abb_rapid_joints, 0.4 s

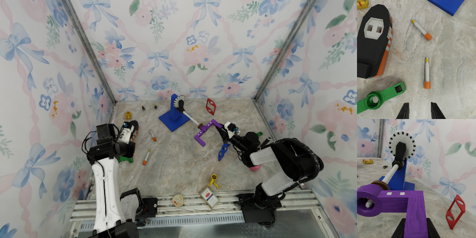R joints 14 93 18 75 -25 -15, 357 -146 172, 78 63 1, 60 -75 26, 20. L joints 17 53 57 -63 17 26, 228 324 213, 54 -14 -83, -24 -97 1, 24. Camera -123 113 859, 62 -3 -78, -5 -100 1
T_ROB_R: MoveAbsJ [13.5,93.4,18.5,75.2,-25.0,-15.2], vmax, fine, tool0;
T_ROB_R: g_MoveTo 19.9;
T_ROB_L: MoveAbsJ [17.3,53.5,56.7,-63.1,17.1,25.7], vmax, fine, tool0;
T_ROB_L: g_MoveTo 23.7;

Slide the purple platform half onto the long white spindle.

T_ROB_R: MoveAbsJ [15.0,96.6,21.2,74.7,-22.6,-15.5], vmax, fine, tool0;
T_ROB_R: g_MoveTo 0.0;
